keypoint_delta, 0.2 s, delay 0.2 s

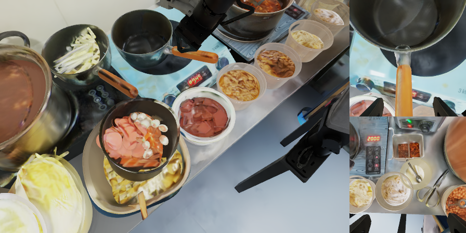R 615 277 721, -31 89 34, 75 1 66, 92. L 35 397 423, -34 91 23, 56 0 83, 61. Camera 591, 0 89 45, 100 0 0

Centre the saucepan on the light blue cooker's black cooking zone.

L486531502497501496503502503
